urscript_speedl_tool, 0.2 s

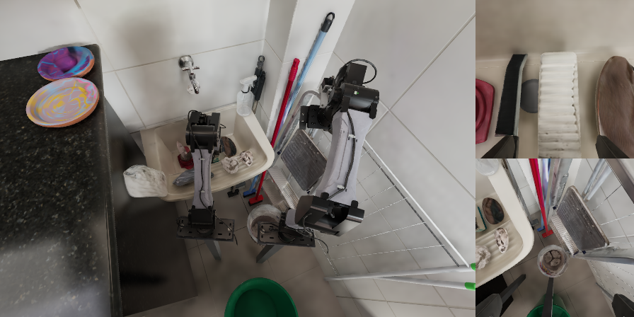R 264 530 447, 4 87 48, 100 0 -8, 92. L -114 957 632, -15 82 56, 95 -4 30, 68. Camera 1055, 2 86 51, 100 -2 0

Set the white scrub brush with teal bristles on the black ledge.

speedl(in_tool([0.000, 0.000, 0.000, 0.00, 0.00, 0.00]), a=5) # right
rq_move(0) # right
speedl(in_tool([-0.023, -0.005, 0.081, 0.01, 0.02, -0.02]), a=5) # left
rq_move(68) # left
